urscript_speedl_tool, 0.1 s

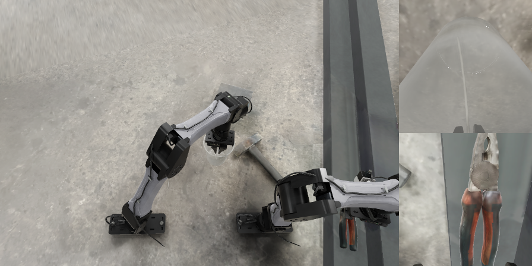R 494 783 131, 7 100 -2, 97 -7 -23, 64. L 79 849 377, -4 98 -22, 99 1 -13, 10. Camera 952, 1 88 47, 100 -1 0

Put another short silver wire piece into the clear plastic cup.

speedl(in_tool([-0.001, -0.002, 0.006, 0.02, -0.02, 0.02]), a=5) # right
rq_move(77) # right
speedl(in_tool([0.000, 0.000, 0.000, 0.00, 0.00, 0.00]), a=5) # left
rq_move(208) # left
